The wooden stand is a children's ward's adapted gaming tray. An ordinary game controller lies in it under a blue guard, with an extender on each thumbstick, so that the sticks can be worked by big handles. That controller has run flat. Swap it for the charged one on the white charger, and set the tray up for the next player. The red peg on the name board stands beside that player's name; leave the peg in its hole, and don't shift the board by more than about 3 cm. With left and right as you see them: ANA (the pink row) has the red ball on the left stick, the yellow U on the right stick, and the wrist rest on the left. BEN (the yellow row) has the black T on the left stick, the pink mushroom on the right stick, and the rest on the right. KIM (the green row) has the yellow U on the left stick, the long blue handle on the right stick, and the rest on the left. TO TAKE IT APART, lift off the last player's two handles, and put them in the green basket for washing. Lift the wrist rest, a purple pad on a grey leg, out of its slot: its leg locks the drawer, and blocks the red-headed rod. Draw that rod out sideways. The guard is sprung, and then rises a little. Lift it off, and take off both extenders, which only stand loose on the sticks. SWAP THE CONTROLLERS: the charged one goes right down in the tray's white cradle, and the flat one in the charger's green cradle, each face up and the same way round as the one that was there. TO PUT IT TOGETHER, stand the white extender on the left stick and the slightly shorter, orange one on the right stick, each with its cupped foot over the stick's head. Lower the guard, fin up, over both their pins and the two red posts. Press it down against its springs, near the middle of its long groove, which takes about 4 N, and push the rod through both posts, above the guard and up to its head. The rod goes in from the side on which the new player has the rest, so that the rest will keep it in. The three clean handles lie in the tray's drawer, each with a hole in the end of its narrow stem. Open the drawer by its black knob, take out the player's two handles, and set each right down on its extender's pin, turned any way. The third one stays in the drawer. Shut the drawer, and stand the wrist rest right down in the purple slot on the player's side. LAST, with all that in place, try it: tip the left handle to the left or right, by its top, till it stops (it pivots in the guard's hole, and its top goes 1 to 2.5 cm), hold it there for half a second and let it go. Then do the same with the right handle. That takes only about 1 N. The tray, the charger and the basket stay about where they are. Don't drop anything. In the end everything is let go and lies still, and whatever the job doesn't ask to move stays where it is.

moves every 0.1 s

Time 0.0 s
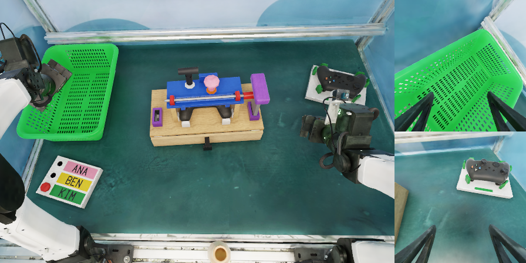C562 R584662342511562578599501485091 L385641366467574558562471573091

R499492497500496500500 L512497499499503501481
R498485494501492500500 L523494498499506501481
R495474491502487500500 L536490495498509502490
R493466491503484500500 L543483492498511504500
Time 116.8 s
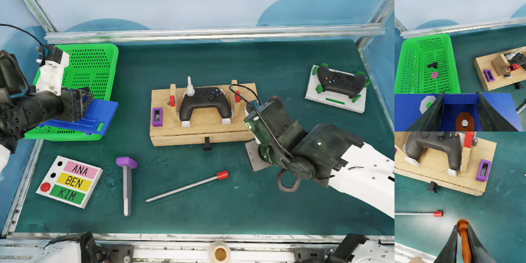C562 R532646313486588545595499532016 L425616339517567572597501476052

R504516507505497504500
R501516508506496505500
R505526507505495505500
R503518507505496504500
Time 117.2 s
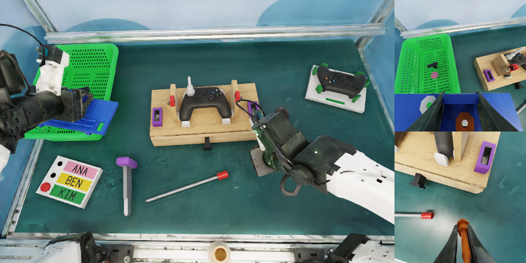C562 R536657313485588545594498533016 L425616339517567572597501476052

R500518508505496505500
R497516510506495505500
R500521509505496504500
R498513507504497503500
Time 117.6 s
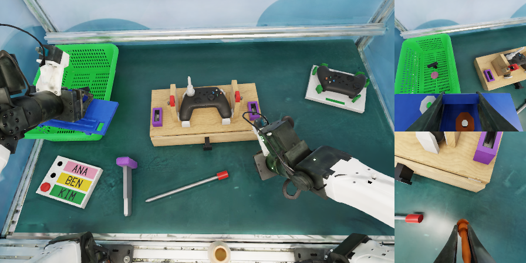C562 R539665314484587546594499535016 L425616339517567572597501476052

R495509507504497504500
R493507507504497504500
R495506505503498503500
R496508503502498502500
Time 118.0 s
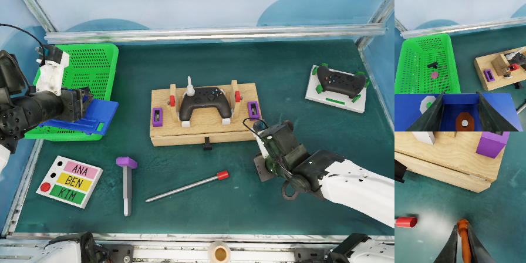C562 R538669315482586547593499536016 L425616339517567572597501476052

R495506503502498503500
R496507503502498503500
R496504502502499502500
R496503503502499502500
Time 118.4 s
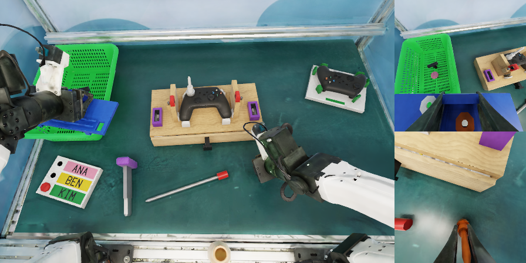C562 R538672315481586548593500537016 L425616339517567572597501476052

R496503503502499502500
R496505502
R497506501
R497503501
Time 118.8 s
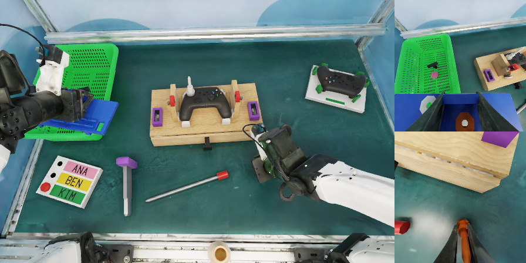C562 R538674316481585548593500537016 L425616339517567572597501476052

R497501500
R498501499
R499501499
R499501498
R499501498
R499501498
R499502498
R499502498
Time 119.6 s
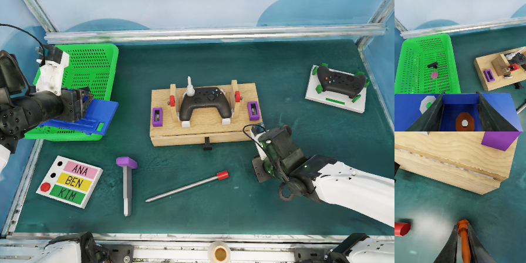C562 R538674316480585549593500537016 L425616339517567572597501476052

R499501498
R499501498
R499501498
R499501498
R499502498
R499501498
R499501498
R499502498
R499501498
R499501498
R499501498
R500502498
R500502498
R500501498
R500501498
R500501498
R500501498499499500526
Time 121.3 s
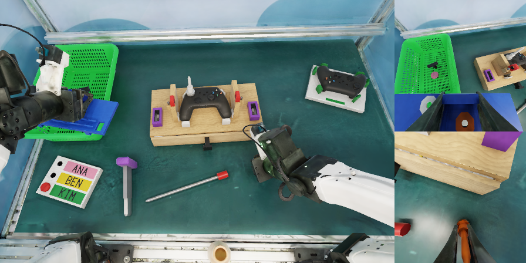C562 R537674316480585549593501537021 L425616339517567572597501476052

R500501498499499500526
R500501499500500500515
hold
hold
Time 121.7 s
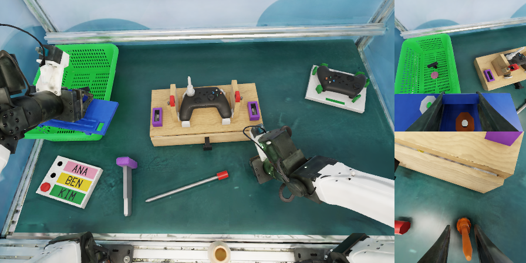C562 R538675315479585548593501538041 L425616339517567572597501476052

hold
R499498502
R499498502
R500488500
R500479498501500500500
R501468496
R500457497
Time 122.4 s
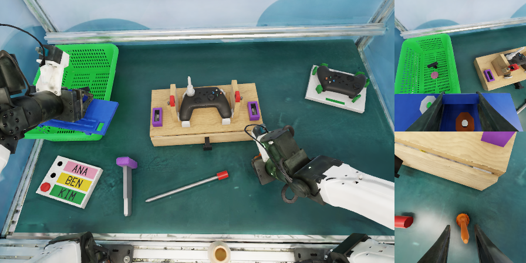C562 R538671314480585548593501538041 L425616339517567572597501477052

R498445499
R498439497
R490438505499498499500
R482440512499497499500
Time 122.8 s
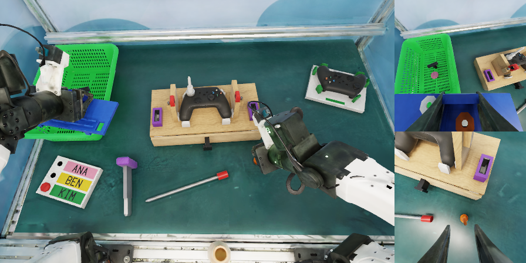C562 R535652317477583551592502539041 L425616339517567572597501477052

R474446520498496498500
R469453522497495498500
R470464521497494498500
R471471519498494498500
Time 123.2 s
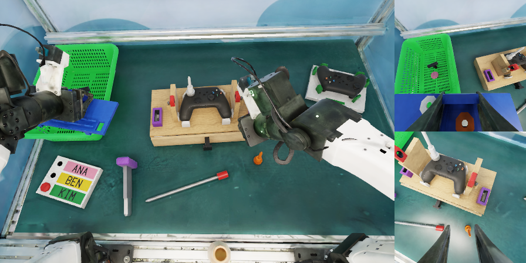C562 R525637328475583550591502542041 L425616339517567572597501477052

R472476517499494499500
R470480519499495499500
R468481522500495500500
R466483524500495500500
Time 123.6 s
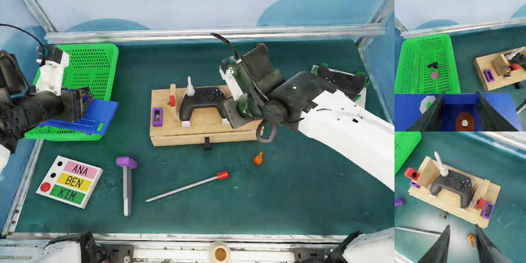C562 R516633337474583549589501546041 L425616339517567572597501477052

R466484524500495500500
R465485524500494500500
R466485523500494501500
R467486521500495501500
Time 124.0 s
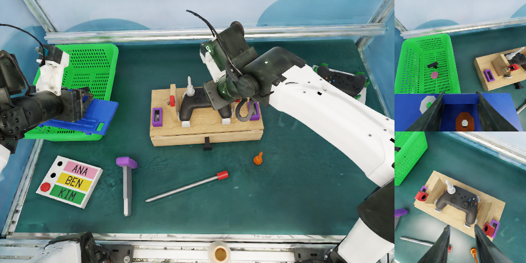C562 R505630347472583549587501549041 L425616339517567572597501477052

R471487517500495500500
R475488514500496500500
R480490509500496500500
R485491506500496500500
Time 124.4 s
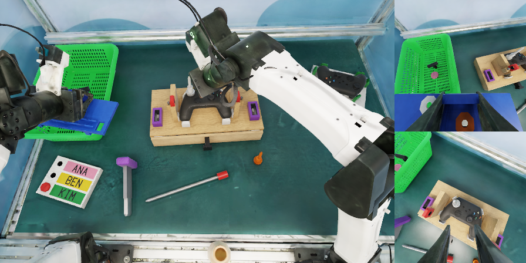C562 R498629354470582549586501551041 L425616339517567572597501477052

R487492504499497499500
R488492503500497500500
R489492502
R491494500
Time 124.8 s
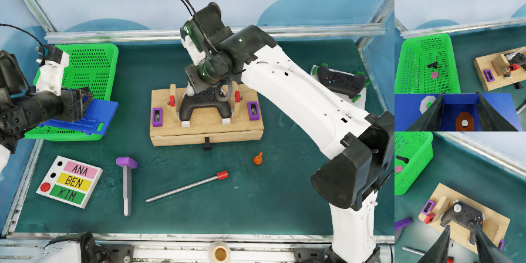C562 R495628357469582548585501552041 L425616339517567572597501477052

R490492501
R489492501
R490493500500497500500
R493494498
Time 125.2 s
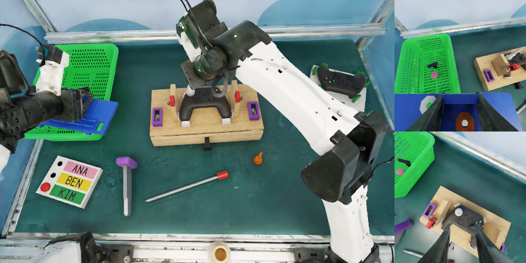C562 R493627359469582548585501553041 L425616339517567572597501477052

R496495496
R497494495
R496494496
R496493496
R496493497
R496493497
R496493497
R496493497
R496493497
R496493497
R496493497
R496493497
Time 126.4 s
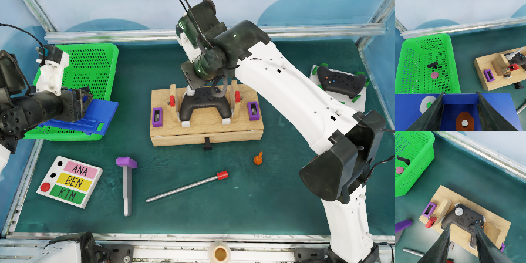C562 R493628359469582548585501553041 L425616339517567572597501477052

R496493497
R496494497
R497497497
R499500498
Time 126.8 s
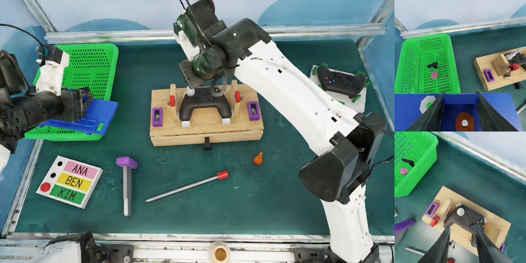C562 R492626358468582548584501554041 L425616339517567572597501477052

hold
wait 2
R499509502
R497517502499500500500
R497526505
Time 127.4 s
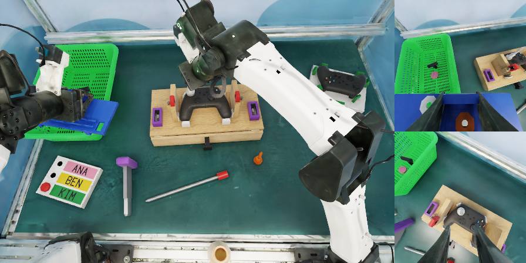C562 R492628358469583546584501555041 L425616339517567572597501477052

R496530508
R494529511
R494524512502501502500
R495520512502501502500
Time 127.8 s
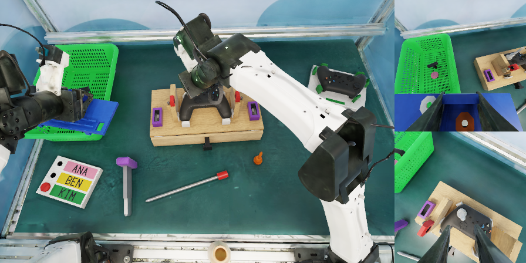C562 R491637358469584545584501555041 L425616339517567572597501477052

R496518511502501502500
R497516510
R498515509
R499512508
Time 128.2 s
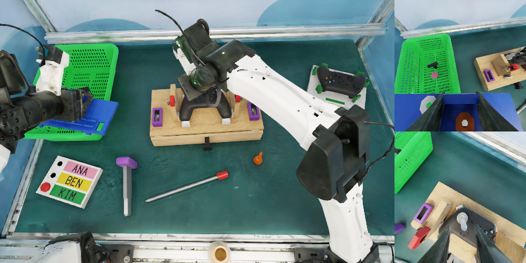C562 R490641360468583546584502555041 L425616339517567572597501477052

R500512507
R500512507
R500514507
R500515507
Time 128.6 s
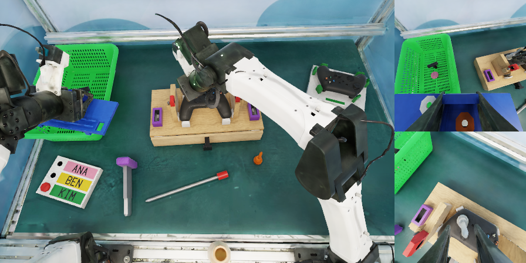C562 R489642361468583546584502555041 L425616339517567572597501477052

R501513506
R501510505
R501508504
R502507504
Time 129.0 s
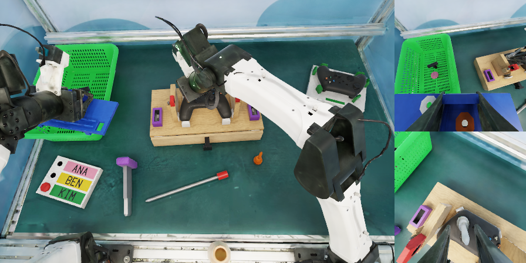C562 R489644361468583546584502555041 L425616339517567572597501477052

R502507504
R503506504
R502506504
R502506504
R502506504
R502506504
R502506504
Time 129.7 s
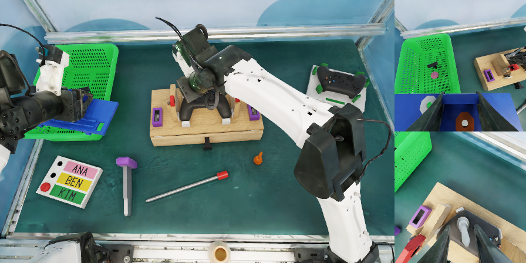C562 R489644361468583546584502555041 L425616339517567572597501477052

R502506503
R501504502
R501502502
R501500502
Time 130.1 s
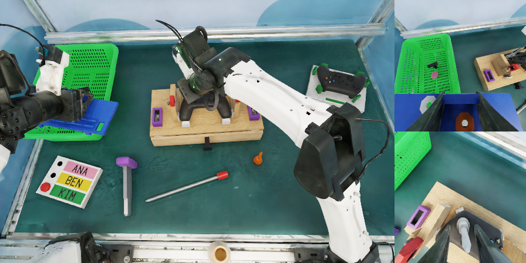C562 R489645361468583546583502555041 L425616339517567572597501477052

hold
R502500501
hold
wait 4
R501499501
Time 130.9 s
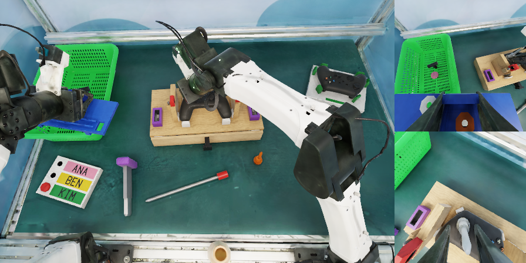C562 R489646361468583546584502555041 L425616339517567572597501477052

R501498501
R501499501
R501499501500501501495
R501499501500501500495
R501498501500501500494
R501498501500500500494
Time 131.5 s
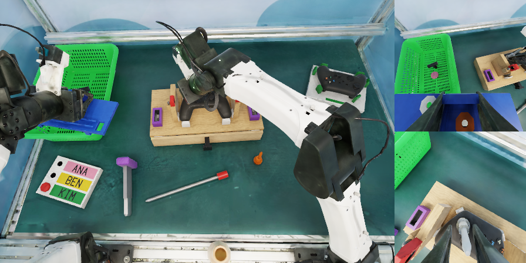C562 R489646361468583546584502555034 L425616339517567572597501477052

R501498501500500500494
R501498501500501500494
R501498501500501500494
R501498501500501500494
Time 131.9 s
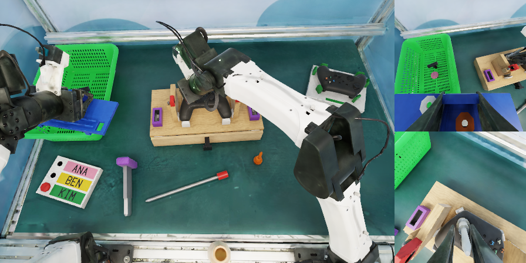C562 R489646361468583546584502555025 L425616339517567572597501477052

R501498501500501500494
R501498501500500500494
R501498501500500500494
R501498501500500500494
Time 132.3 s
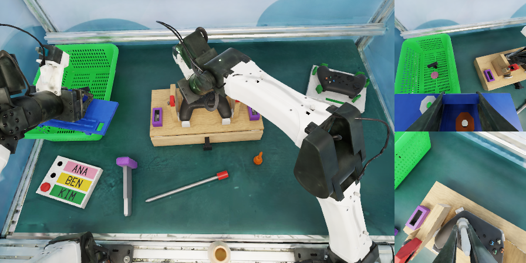C562 R489646361468583546584502555017 L425616339517567572597501477052

R501498501500500500494
R501497501500501500494
R501498501500500500495
R501498501500500500495
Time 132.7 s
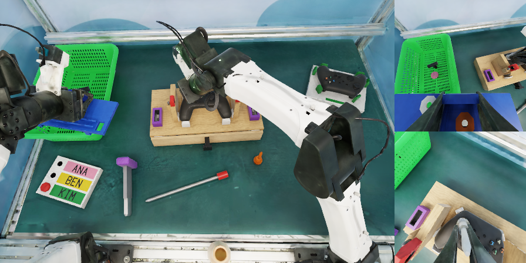C562 R489646361468583546584502555015 L425616339517567572597501477052

R500489501500500500507
R501479501
R505473495
R510472488
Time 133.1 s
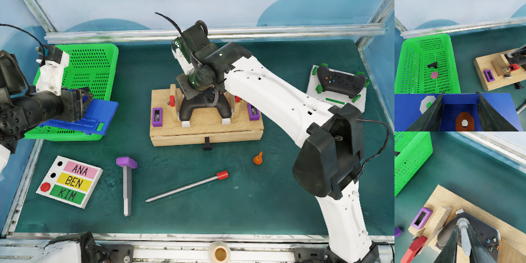C562 R488642362467582546584502555015 L425616339517567572597501477052

R520478475
R528475466
R530469463
R527464466505499504500
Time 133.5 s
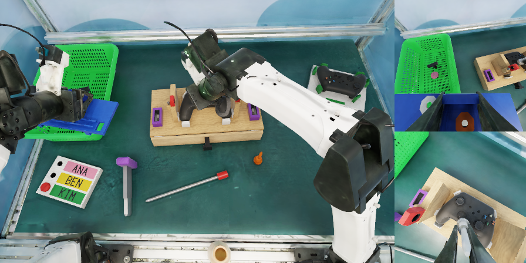C562 R497642351471586542584502555015 L425616339517567572597501477052

R524466469506499505500
R525473467505499504500
R516478478505499504500
R517481477505499504500
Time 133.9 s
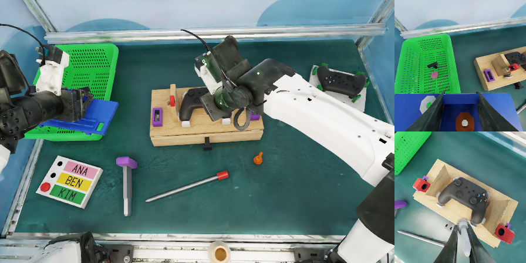C562 R505637342470585543584502555015 L425616339517567572597501477052

R518483475505498504500
R525485467504498503500
R517482476504498503500
R517481476505499504500
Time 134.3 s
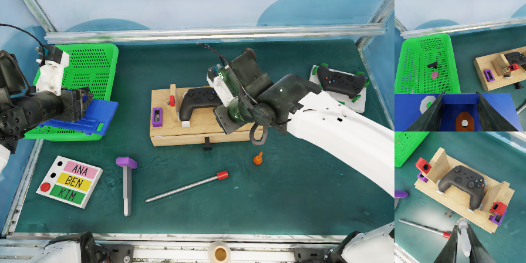C562 R511636333469584544583502555015 L425616339517567572597501477052

R519486473504498503500
R526493465502498501500
R518490474503498502500
R519489474503498502500
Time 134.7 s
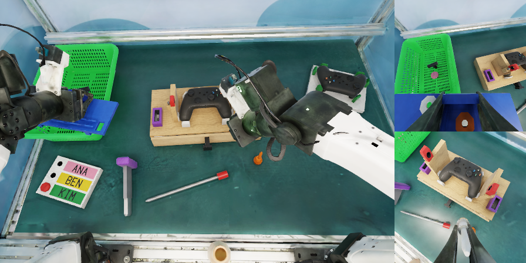C562 R518635324468583545583502556015 L425616339517567572597501477052

R522493470
R528496463
R521494471
R521498471
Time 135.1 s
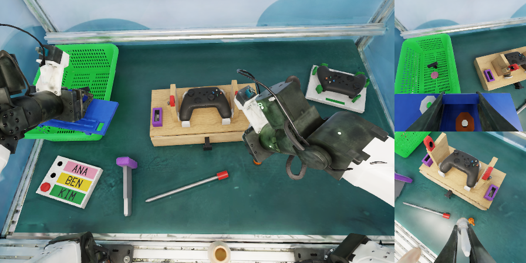C562 R525633316466582547583502556015 L425616339517567572597501477052

R523504469
R529510462
R522504471
R517514477
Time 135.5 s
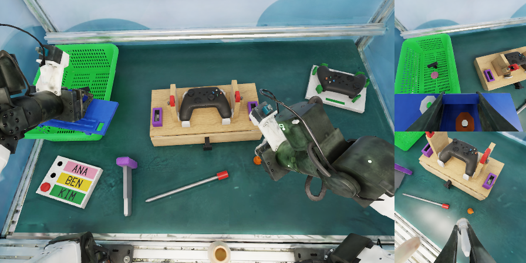C562 R532635307466581547583502556015 L425616339517567572597501477052

R514527481
R516540479
R509523487
R501519497504498502500
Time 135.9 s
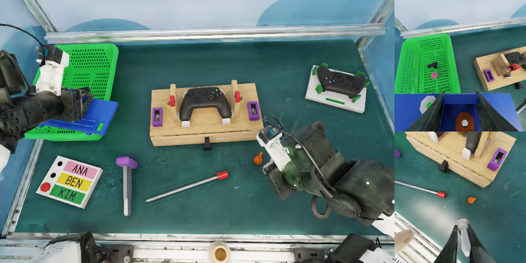C562 R537647300469585543583501556015 L425616339517567572597501477052

R496523503505498503500
R497536502504498503500
R497526502503498502500
R494521505504498504500
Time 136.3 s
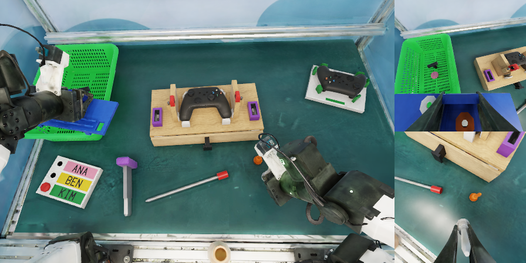C562 R538658299469585543582501557015 L425616339517567572597501477052

R492519508505498504500
R495524505504499503500
R496522504503499503500
R494514506504499504500
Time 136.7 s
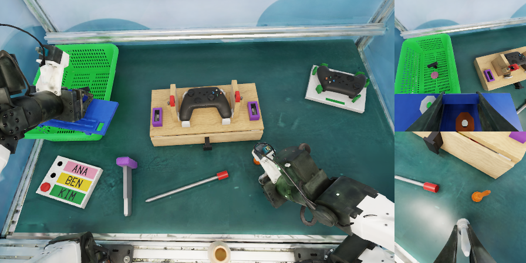C562 R538667299469585543582501557015 L425616339517567572597501477052

R494506506505499504500
R494505505504499503500
R496506504504499502500
R497508502503499502500
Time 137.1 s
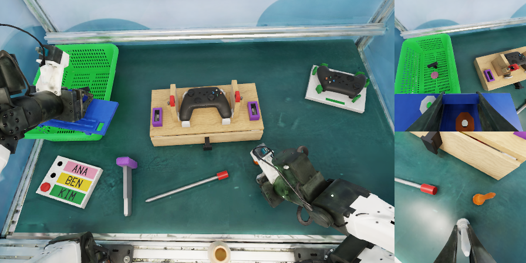C562 R537670300467583544582501558015 L425616339517567572597501477052

R498506501
R497504501
R497504502
R498507501
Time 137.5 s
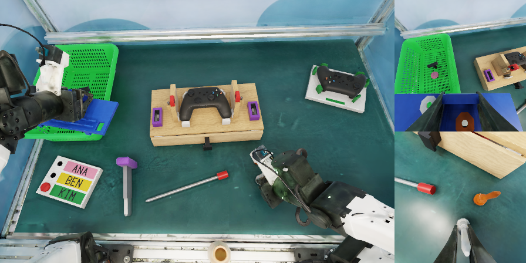C562 R537672300467583545582502558015 L425616339517567572597501477052

R499508500
R498505501
R498502501
hold
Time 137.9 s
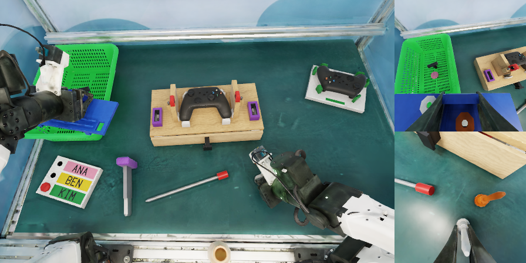C562 R537673301466582546582502558016 L425616339517567572597501477052

R500502498
R500501498
R501502497
R501502497
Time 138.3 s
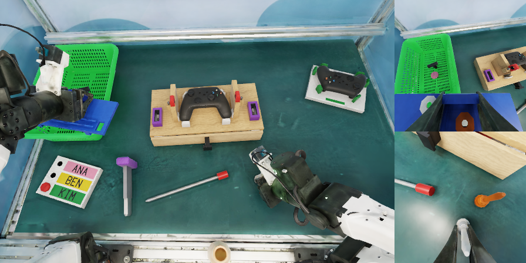C562 R537673301466582546582502558016 L425616339517567572597501477052

R501502497
R501501497
R501502497
R501502497
R501502497
R502501497
R502501498
R502502498
R501502497
R501502497
R501502497
R502502497
R502502497
R502502497
R502501497
R501501497
R501502497
R502502497
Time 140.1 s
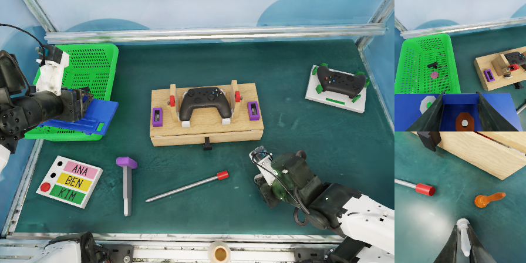C562 R536673301465581547582501558016 L425616339517567572597501477052

R502501498499500499526
R502501498499500499526
R501501498499500499515
R501501498
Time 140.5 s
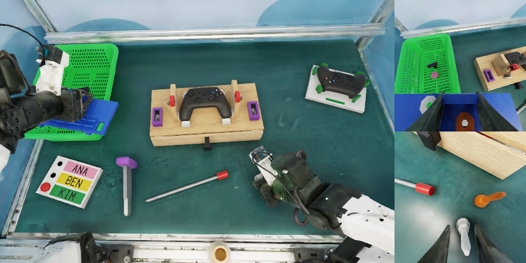C562 R537673301466581547582501558041 L425616339517567572597501477052

R501501498
R502501498
R502501499
R502501499
R502491497
R502482494
R503470494
R501461496
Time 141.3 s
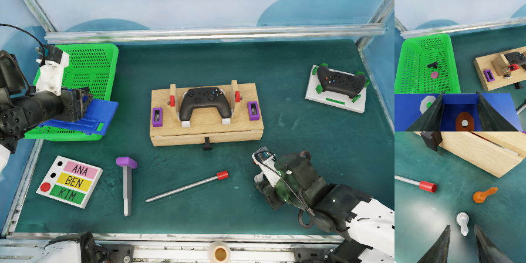C562 R538669300466582546582501558041 L425616339517567572597501477052

R501452498500499499540
R503447496499498498540
R496445507499493494532
R489447518499487490512
